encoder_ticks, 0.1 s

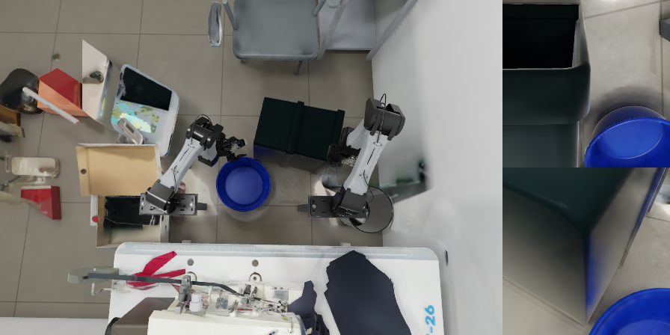R joints 155 195 83 65 36 33, -297 -57 370, -23 77 -59, 96 29 1, 72. L joints 164 153 46 17 -3 86, -226 366 468, 0 -6 -100, 98 -21 2, 0. Camera 18 -6 1705, -16 0 -99, -2 100 0
3808,4268,2988,2785,2462,2420,72,3913,3793,2566,2237,2012,3026,0

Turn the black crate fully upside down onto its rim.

3808,4268,2988,2785,2462,2420,73,3913,3791,2576,2230,2045,3026,0
